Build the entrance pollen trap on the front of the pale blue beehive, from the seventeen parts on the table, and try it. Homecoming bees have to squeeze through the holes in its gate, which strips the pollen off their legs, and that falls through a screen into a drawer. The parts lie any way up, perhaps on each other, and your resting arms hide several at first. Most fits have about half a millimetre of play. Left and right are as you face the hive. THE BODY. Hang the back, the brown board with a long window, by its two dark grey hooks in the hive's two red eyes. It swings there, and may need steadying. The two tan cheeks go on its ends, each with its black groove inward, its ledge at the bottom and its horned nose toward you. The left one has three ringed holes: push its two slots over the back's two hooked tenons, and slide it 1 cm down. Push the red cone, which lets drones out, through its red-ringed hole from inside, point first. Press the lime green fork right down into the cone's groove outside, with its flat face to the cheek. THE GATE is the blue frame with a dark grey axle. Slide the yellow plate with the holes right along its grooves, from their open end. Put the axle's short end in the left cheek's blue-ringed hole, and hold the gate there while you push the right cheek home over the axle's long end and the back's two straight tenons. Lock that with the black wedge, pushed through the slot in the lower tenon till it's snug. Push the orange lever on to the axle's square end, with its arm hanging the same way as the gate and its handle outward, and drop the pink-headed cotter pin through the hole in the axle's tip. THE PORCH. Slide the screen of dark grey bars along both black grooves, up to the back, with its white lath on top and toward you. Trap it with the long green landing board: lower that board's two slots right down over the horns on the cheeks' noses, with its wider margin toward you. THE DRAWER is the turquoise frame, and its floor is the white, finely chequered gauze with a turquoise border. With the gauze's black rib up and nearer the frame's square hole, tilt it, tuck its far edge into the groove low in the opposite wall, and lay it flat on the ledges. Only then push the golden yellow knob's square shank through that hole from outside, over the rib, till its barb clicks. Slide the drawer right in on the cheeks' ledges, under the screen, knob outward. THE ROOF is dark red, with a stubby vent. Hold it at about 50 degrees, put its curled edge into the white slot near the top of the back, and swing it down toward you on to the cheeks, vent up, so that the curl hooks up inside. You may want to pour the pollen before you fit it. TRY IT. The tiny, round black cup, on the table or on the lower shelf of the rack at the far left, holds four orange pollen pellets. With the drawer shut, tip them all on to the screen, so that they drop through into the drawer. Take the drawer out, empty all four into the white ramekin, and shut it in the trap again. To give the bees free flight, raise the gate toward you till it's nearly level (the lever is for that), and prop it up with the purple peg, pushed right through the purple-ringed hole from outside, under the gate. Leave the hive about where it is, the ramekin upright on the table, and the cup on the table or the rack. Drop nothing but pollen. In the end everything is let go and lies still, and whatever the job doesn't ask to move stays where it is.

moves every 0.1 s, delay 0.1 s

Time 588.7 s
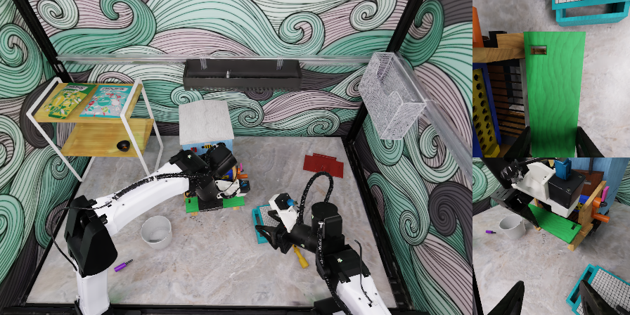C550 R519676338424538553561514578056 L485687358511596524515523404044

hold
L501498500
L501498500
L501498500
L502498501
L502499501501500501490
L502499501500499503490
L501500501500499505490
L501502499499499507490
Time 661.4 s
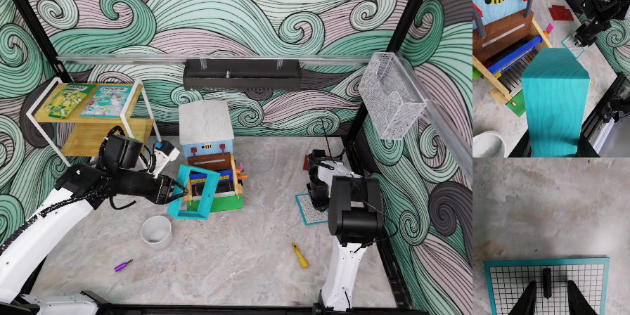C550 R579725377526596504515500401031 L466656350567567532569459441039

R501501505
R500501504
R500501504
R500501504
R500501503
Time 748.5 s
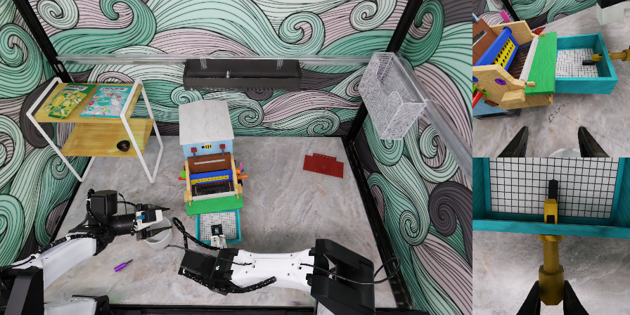C550 R490711321492586550599500515022 L451694348586537535519540411051

R509504482
R509504483
R509504484
R509503485
R509504485497500499490
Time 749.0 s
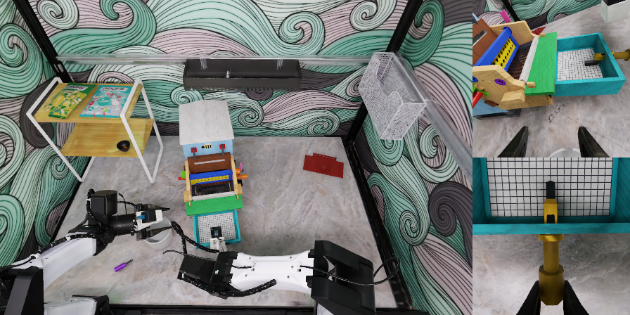C550 R490711320492586551599500515022 L451694348586537535519540411051

R509504485497500499490
R509504485497500499490
R509503487497500499490
R507502491
R505502495
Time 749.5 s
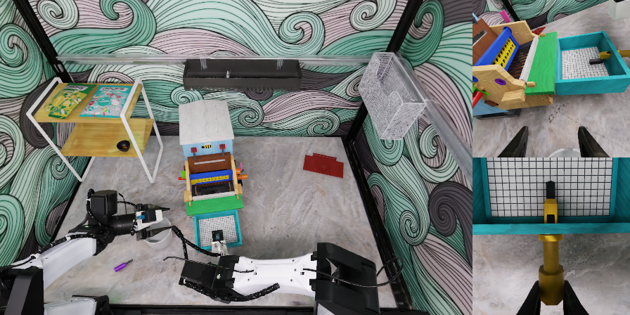C550 R491711317492586550599500515022 L451694348586537535519540411051

R502503496
R501503497
R501502497
R500502497
R500502498
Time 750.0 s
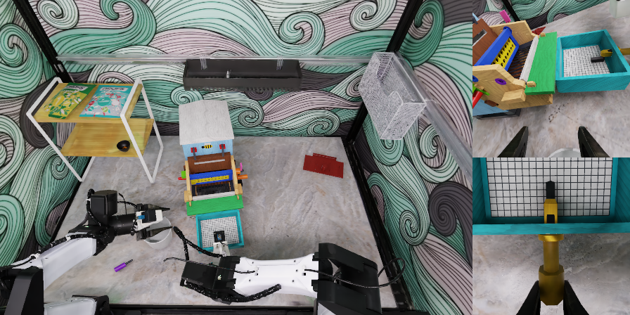C550 R492712317493587550599499514022 L451694348586537535519540411051

R499501498
hold
hold
hold
hold
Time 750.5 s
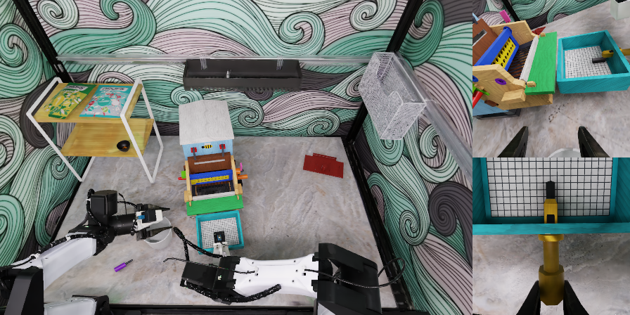C550 R492712316493587549599500515022 L451694348586537535519540411051

hold
R499501499
R499501498
R499502498
R499502498501499500490
R500502499
R500502499
hold
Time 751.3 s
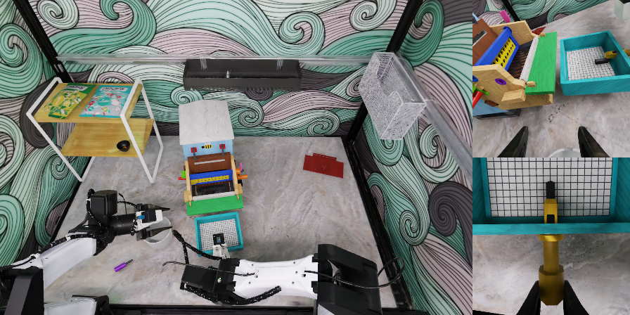C550 R492713315493587548599499517022 L451694348586537535519540411051

R499500502
R499500502
R499500502
R499500502
R499499502
R500499502
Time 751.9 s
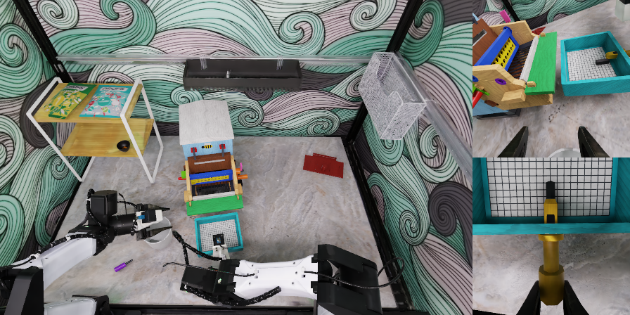C550 R492713315492587548599500517022 L451694348586537535519540411051

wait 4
R500499503
R500499504
R499498506
R498498507
R498497510
R497496511
R496496510
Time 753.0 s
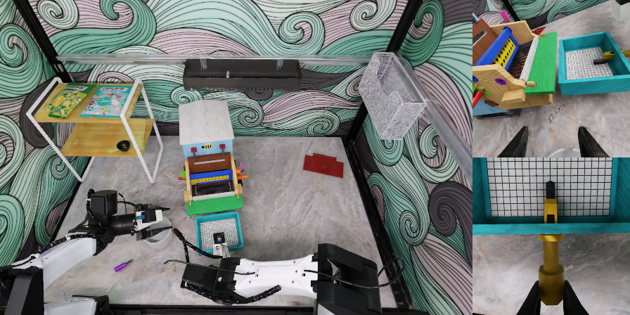C550 R492713317493587549599500515022 L451694348586537535519540411051

R494496508
R493496507
R492496507
R491496507
R491497507
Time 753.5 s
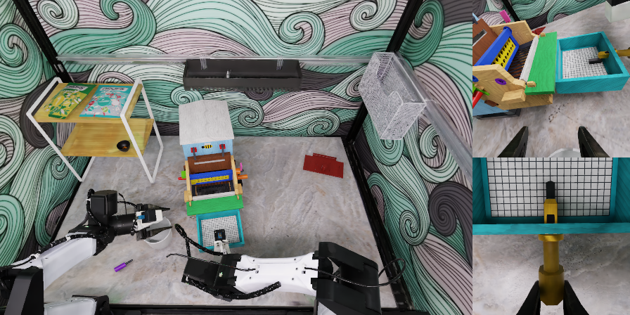C550 R492712318493587549599499515022 L451694348586537535519540411051

R491497506
R492499505
R493499504
R493500504
R493500504
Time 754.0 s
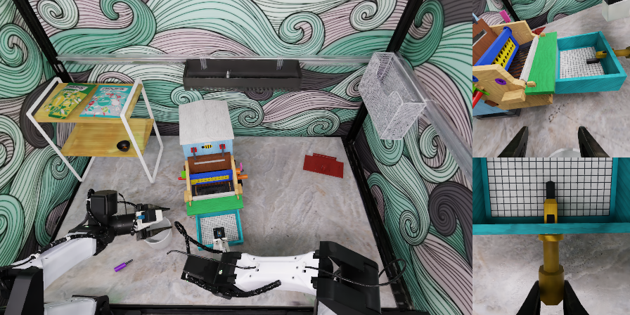C550 R492712319492587549599500516022 L451694348586537535519540411051

R493500503
R494500502
R497500500
R499501500
hold
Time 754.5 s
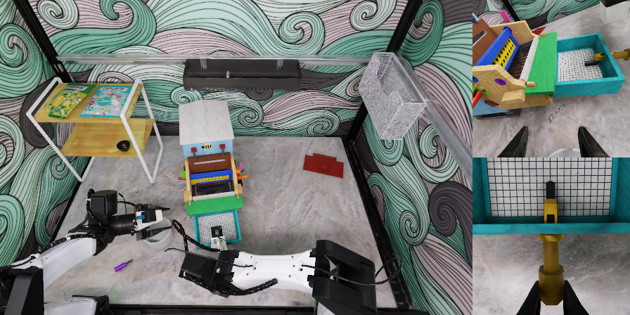C550 R490711320492587550599499516022 L451694348586537535519540411051

R499501500
R499500500
R498500502
R498500503
R498499504
R498499503
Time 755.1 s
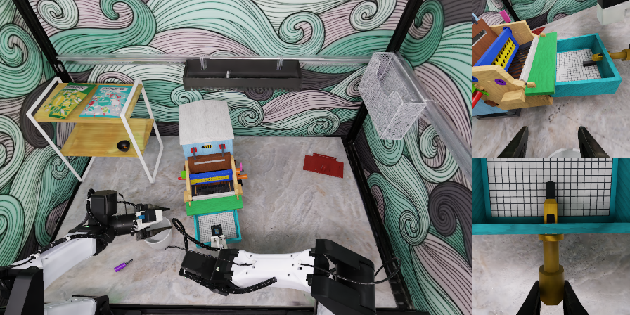C550 R490711322493586550599499516022 L451694348586537535519540411051

R498500503
R498500503
R498501502
R498500501
hold
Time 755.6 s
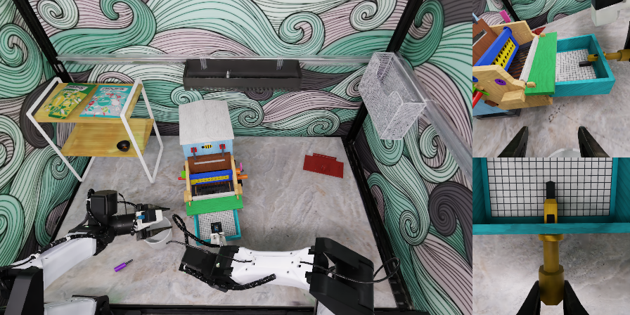C550 R490711323493586550599499516022 L451694348586537535519540411051

R499501499
R499501498
R498501498
R499501498
R499501498
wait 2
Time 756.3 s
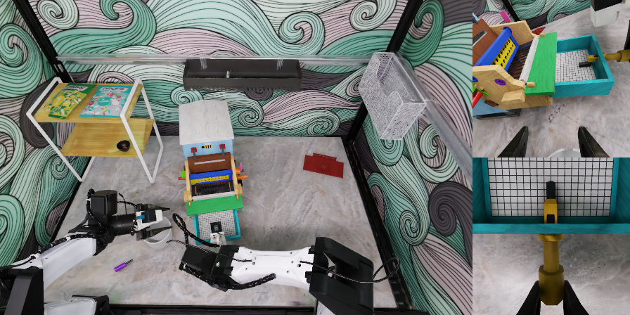C550 R490711323492587549599500517022 L451694348586537535519540411051

hold
R500499501
R500499502499500500490
R500497504498500499490
R500496506497500499490
R501495507496499498490
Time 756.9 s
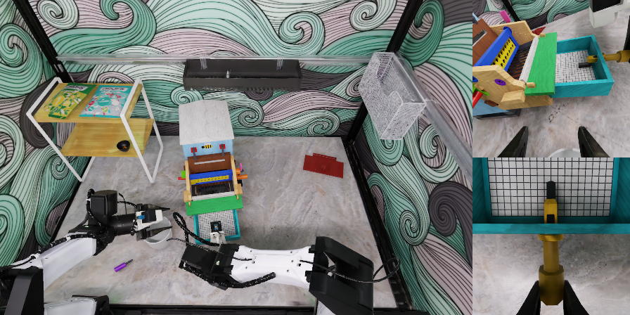C550 R489711324492587548599501516022 L451694348586537535519540411051

R502495506496499498490
R503495505495498497490
R502496504495498497490
R502496505495498497490
R502496505495498497490
